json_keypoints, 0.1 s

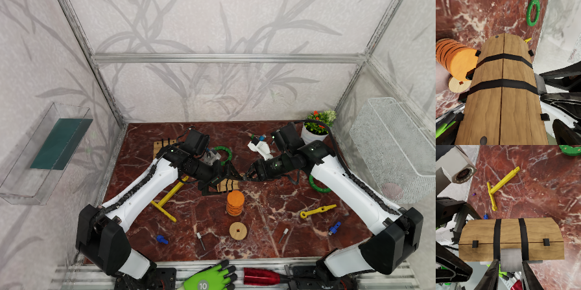R 260 -48 237, 7 70 -71, 39 -68 -62, 23. L 238 22 230, -7 -77 -64, 9 -64 76, 93. Camera -124 66 885, 63 -1 -78, -1 -100 1
{"right": {"points": [251.6, -131.3, 322.7, 251.2, -33.0, 250.5, 268.2, -62.3, 223.5]}, "left": {"points": [247.1, 113.6, 306.3, 243.4, -14.6, 272.6, 232.9, 58.1, 186.7]}}

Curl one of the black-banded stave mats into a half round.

{"right": {"points": [246.0, -131.9, 316.8, 244.6, -42.1, 236.6, 252.1, -55.5, 223.9]}, "left": {"points": [237.6, 112.2, 303.6, 234.1, -15.9, 269.6, 223.8, 56.9, 183.8]}}
